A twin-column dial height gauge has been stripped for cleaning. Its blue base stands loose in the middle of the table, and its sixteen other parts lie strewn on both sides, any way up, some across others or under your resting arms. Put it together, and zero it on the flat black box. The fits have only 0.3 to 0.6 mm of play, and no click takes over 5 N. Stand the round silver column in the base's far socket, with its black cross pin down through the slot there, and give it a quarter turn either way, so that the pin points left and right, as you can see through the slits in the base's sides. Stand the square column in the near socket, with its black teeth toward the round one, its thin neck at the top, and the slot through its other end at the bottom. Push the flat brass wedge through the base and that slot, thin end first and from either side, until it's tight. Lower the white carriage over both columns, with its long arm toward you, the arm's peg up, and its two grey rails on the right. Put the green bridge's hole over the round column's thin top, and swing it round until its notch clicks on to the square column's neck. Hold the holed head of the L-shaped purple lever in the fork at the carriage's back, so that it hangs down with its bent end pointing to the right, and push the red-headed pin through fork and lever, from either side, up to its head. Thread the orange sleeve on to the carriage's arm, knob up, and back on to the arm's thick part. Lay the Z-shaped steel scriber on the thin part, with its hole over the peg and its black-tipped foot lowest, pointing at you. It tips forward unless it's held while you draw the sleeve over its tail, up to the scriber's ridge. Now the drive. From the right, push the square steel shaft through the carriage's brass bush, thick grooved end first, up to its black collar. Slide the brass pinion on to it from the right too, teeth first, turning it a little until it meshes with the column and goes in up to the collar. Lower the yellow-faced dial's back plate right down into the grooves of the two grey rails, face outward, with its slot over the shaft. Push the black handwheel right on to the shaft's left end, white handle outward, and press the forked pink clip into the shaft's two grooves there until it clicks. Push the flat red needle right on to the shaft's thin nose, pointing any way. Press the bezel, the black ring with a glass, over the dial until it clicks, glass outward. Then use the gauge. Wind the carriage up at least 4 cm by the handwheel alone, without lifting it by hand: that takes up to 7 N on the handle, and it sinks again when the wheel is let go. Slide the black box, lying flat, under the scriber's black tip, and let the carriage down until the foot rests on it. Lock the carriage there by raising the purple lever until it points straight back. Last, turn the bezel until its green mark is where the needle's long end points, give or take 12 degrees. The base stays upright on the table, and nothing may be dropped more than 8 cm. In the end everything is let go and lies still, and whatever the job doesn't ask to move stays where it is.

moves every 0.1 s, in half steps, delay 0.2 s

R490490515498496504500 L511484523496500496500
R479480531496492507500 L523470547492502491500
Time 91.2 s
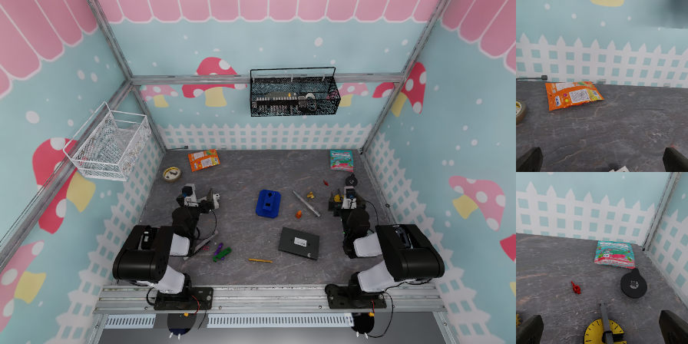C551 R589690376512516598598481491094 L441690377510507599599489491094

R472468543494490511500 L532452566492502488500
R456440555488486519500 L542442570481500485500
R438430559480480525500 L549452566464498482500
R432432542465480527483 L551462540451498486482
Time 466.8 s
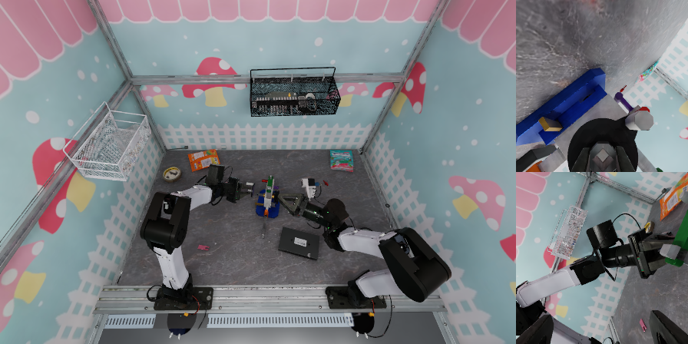C551 R521664355409493540510592537078 L495703384579551533511434574020

L500524486489496500490
L496524487490496498490
L496524487490496498490
L496524487490498498490
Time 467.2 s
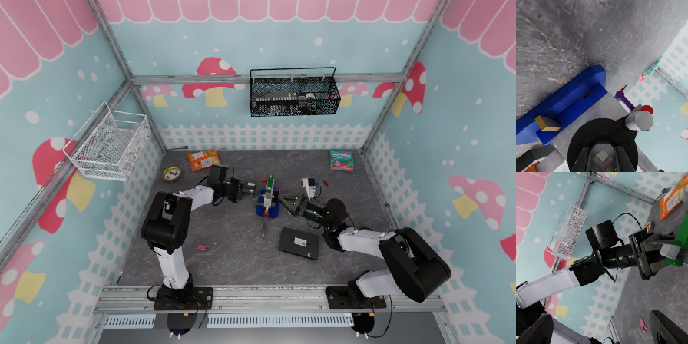C551 R521664355409493540510592537078 L496703383579551533511434574020

L495524486489498500490
L496522487492498500490
L499514490493498498490
L500506494
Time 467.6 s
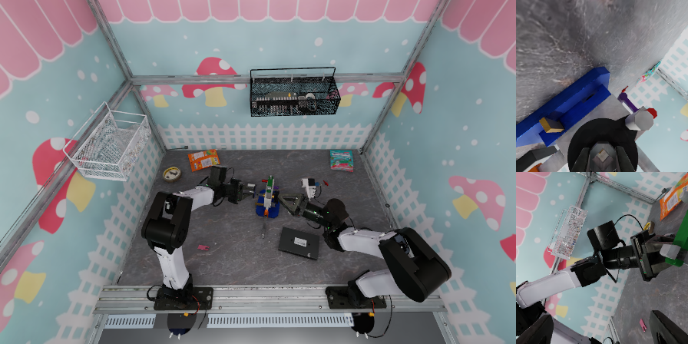C551 R521664355409493540510592537078 L496705382579552533510436576020

hold
hold
hold
hold
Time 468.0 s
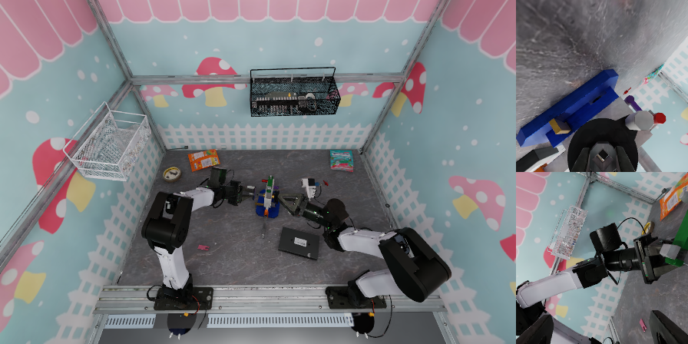C551 R521664355409493540510592537078 L496706382579552532509438578020

hold
L504500499497502500490
L509500497496502498490
L509500497
L509498497
L507496499
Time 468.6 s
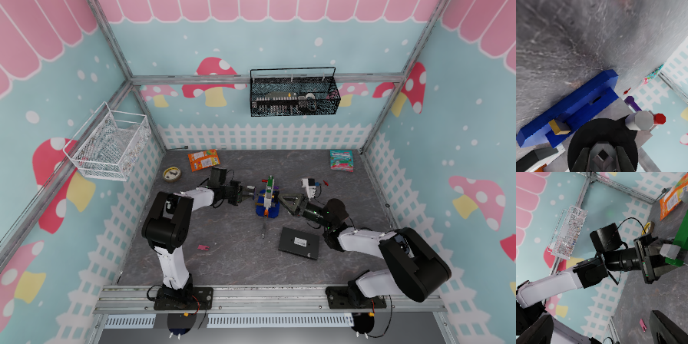C551 R521664355409493540510592537078 L496706382579552532509438578020

L507494499
L506494500
L506494500
L504494502
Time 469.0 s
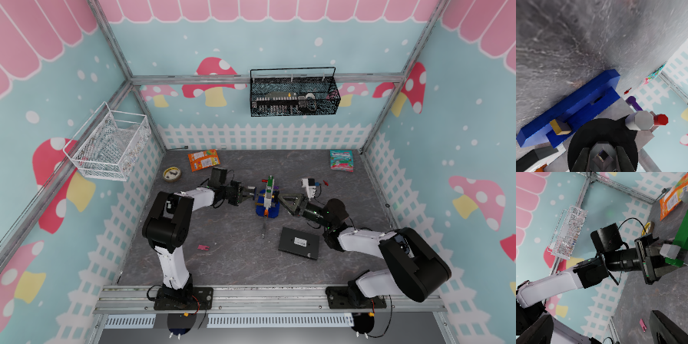C551 R521664355409493540510592537078 L496706381579552532509439578020

L503496503
hold
hold
hold
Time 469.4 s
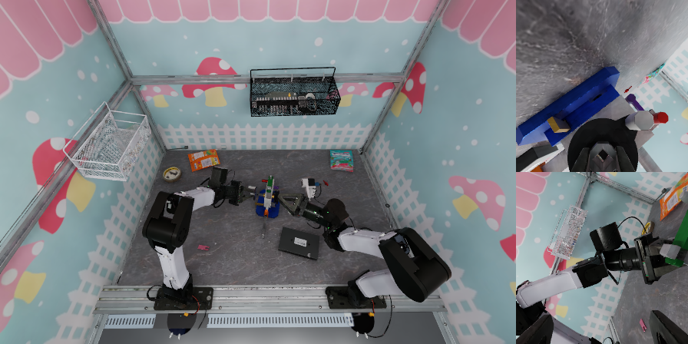C551 R521664355409493540510592537078 L497706382579552531510439578020

hold
hold
L501498501
L503498500
L504498499
L504500499
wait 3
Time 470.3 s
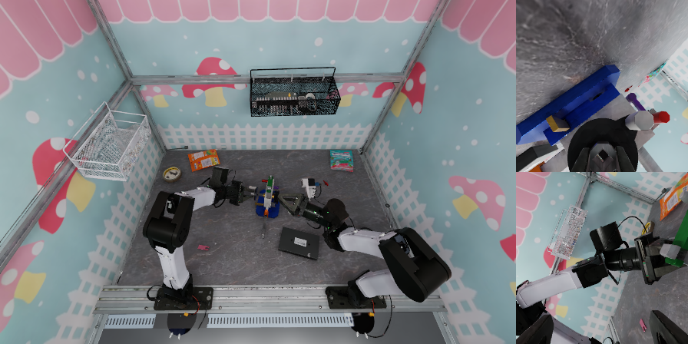C551 R521664355409493540510592537078 L498705381580552530510439579020

hold
L501500501500500500490
L504500502
L506500500
L506500500
L504500502
L504500502
L504500502
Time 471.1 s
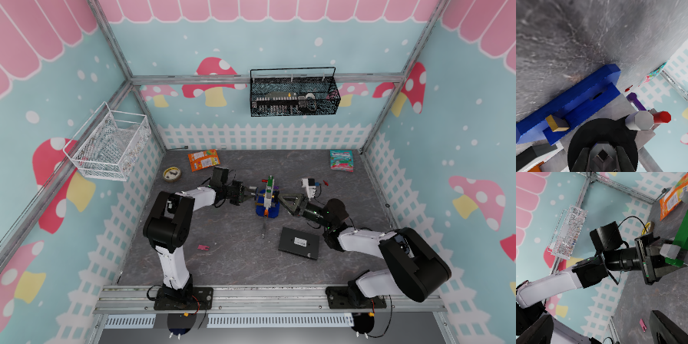C551 R521664355409493540510592537078 L498705381580552530509440579020

hold
hold
hold
hold
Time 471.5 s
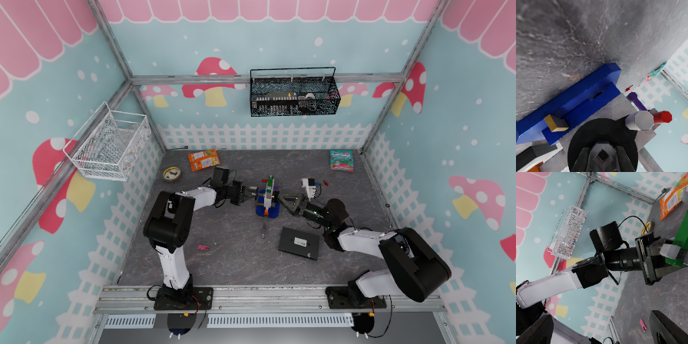C551 R521664355409493540510592537078 L499705381580552530510439579020

hold
L506500500
L514500498
L520500498
L523500498
L521502496
L520500498
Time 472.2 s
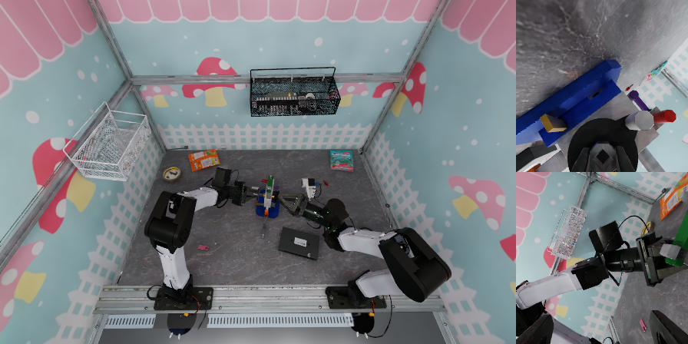C551 R521664355409493540510592537078 L501705381580552530510439579020

L517500498
L516500496
L516502496
L514502498
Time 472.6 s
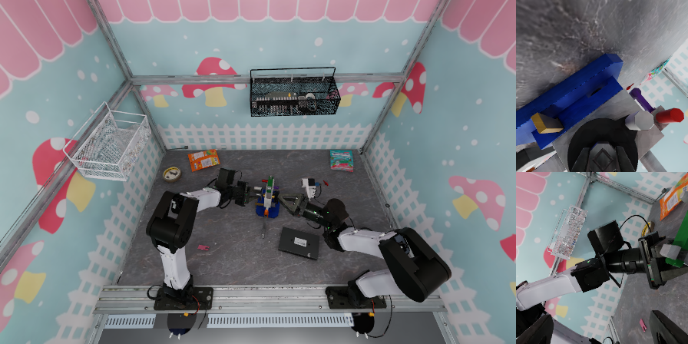C551 R521664355409493540510592537078 L504705380580552530510439579020

L510502499
L504502499
hold
hold
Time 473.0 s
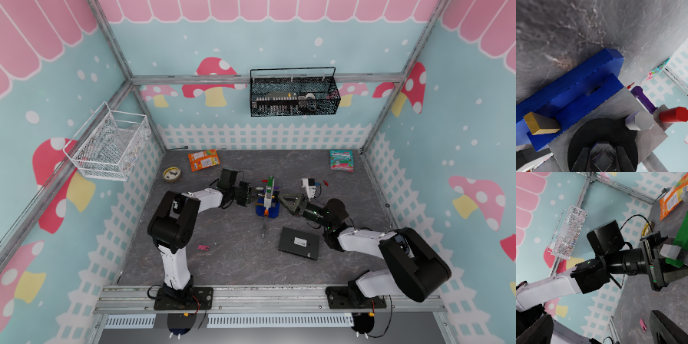C551 R521664355409493540510592537078 L506705380580552531510439579019

L503500500497500500514
L501500499499500499514
L501502499499500499511
hold
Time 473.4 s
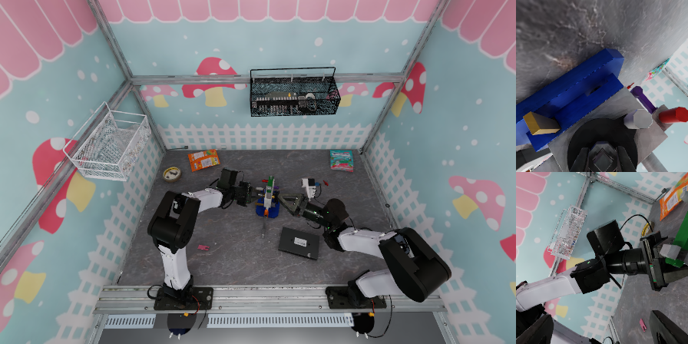C551 R521665355409493540510592537078 L506705380580552530510439579026

L496504498
L497504497
L471488489499498501500
L445472483
L429466474498492513500
L420458474501484521500
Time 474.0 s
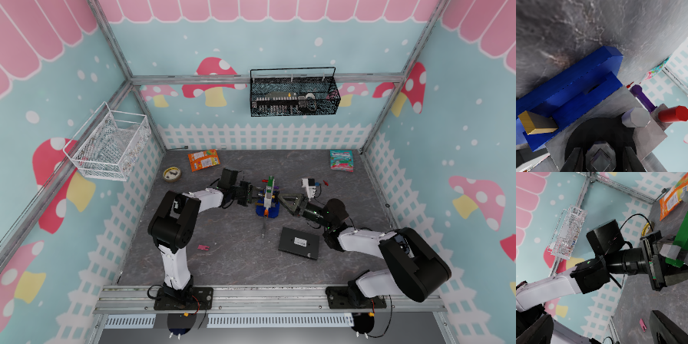C551 R521665355409493540510592537078 L505705379580552530509440580032

L419468464499482534500
L412492451493478542500
L426510460491482537500
L422526450485482536500
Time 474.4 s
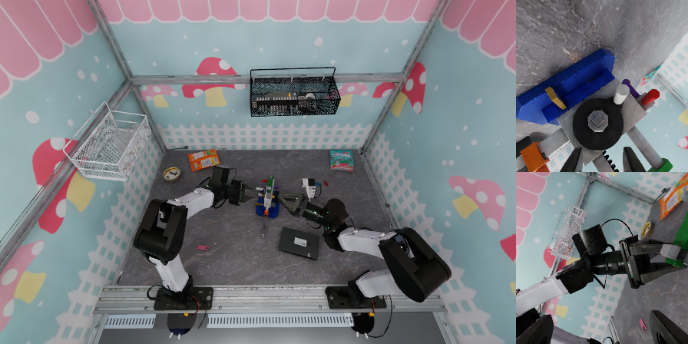C551 R521665355409493540510592537078 L495698377572559537509440579032

L419532444483482538500
L421528443483484535500
L420522438483486535505
L418524434482486536505
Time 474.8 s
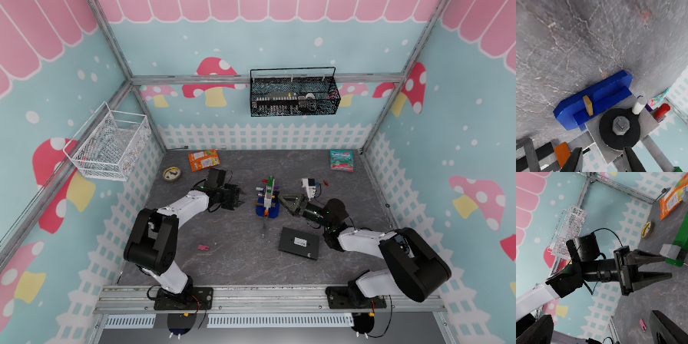C551 R521665355409493540510592537078 L486702371559572538510447584032

L421530429481488535500
L420532421476488536500
L420532419476490536500
L420532416476490536500
